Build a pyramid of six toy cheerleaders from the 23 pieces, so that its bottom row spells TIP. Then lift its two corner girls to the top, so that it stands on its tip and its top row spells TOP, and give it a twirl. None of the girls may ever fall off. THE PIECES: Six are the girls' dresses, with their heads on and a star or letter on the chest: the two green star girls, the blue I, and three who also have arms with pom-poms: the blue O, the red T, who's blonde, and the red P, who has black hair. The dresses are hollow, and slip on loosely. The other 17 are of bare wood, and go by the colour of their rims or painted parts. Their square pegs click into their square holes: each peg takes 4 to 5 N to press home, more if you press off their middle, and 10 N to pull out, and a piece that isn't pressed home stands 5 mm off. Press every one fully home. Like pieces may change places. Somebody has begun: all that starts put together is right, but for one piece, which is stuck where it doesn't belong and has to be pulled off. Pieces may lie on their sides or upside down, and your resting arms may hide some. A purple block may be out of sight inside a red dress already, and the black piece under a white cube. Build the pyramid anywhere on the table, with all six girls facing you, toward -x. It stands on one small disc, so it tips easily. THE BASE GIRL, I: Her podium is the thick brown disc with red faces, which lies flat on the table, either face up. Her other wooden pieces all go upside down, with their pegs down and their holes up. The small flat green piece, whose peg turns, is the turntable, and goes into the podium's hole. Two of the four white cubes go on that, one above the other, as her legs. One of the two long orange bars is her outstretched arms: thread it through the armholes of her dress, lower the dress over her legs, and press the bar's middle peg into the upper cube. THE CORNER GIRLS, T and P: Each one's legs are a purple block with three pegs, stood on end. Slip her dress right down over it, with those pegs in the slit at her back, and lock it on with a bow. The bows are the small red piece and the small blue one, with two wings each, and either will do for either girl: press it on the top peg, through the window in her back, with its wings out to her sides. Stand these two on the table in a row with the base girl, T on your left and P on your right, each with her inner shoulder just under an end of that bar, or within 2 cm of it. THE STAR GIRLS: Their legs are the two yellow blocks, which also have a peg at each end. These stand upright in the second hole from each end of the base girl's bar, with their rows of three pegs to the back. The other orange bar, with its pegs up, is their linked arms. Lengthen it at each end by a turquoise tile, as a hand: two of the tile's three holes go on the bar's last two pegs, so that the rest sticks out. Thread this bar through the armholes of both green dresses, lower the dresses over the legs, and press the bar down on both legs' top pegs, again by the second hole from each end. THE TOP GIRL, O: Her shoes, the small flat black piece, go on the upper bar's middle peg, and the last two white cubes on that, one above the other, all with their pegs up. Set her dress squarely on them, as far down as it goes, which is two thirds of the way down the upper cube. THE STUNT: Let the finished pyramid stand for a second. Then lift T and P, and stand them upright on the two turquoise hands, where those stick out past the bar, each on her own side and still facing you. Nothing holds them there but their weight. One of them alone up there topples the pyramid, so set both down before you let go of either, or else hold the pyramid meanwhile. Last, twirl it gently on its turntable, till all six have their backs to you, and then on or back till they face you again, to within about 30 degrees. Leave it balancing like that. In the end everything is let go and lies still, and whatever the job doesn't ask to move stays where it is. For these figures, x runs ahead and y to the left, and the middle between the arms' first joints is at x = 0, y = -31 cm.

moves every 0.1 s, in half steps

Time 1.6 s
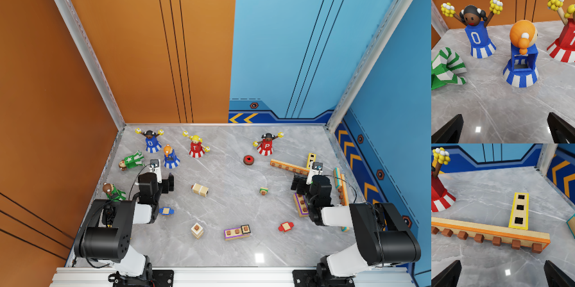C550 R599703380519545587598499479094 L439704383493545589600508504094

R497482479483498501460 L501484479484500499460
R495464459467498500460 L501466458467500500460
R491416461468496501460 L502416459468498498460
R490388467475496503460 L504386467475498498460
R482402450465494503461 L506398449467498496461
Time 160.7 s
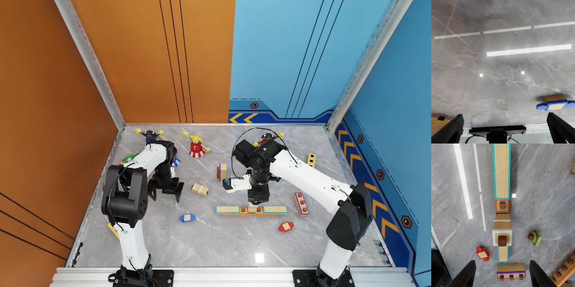C550 R535683343500600501502499600062 L451708350498595468600499492093

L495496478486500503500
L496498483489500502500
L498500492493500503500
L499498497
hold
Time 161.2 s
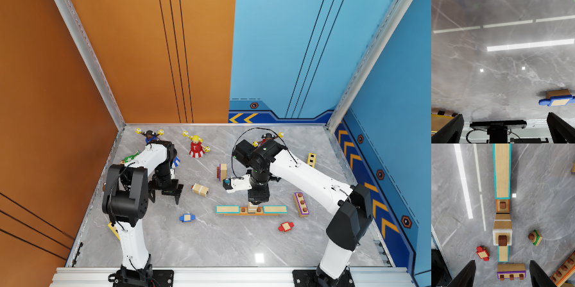C550 R535683343500600501502499600062 L451708347497593463600500492093

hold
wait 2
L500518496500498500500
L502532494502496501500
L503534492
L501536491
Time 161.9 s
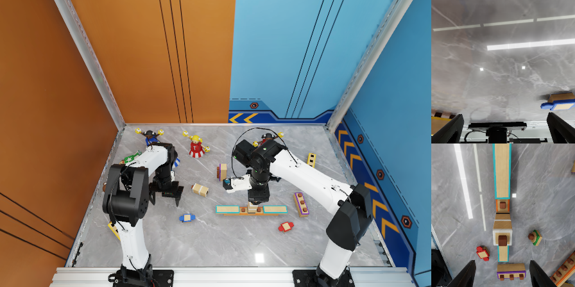C550 R535683343500600501502499600062 L451711346497592462600501493093

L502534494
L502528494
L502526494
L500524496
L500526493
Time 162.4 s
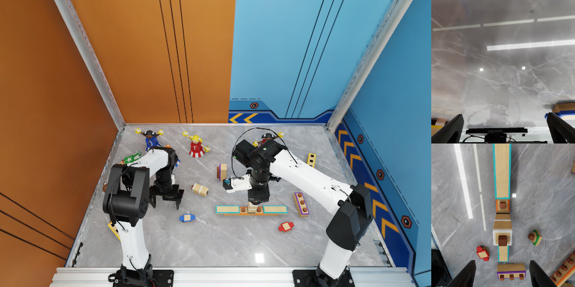C550 R535683343500600501502499600062 L451715344497592462600501493093

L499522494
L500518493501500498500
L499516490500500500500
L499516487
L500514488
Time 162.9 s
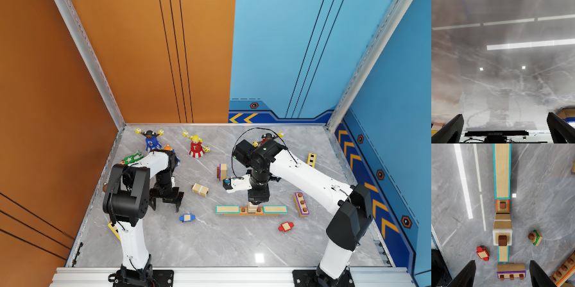C550 R535683343500600501502499600062 L450717342496592461600501493093

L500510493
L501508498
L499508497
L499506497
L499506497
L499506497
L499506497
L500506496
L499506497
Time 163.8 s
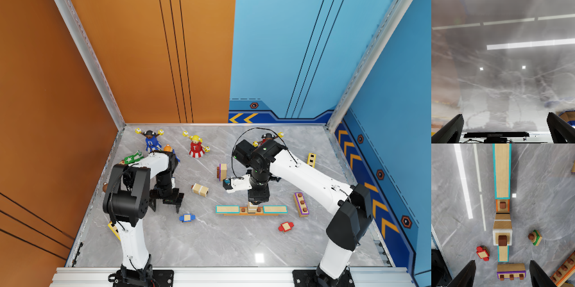C550 R535683343500600501502499600062 L450718342496592461600501493093

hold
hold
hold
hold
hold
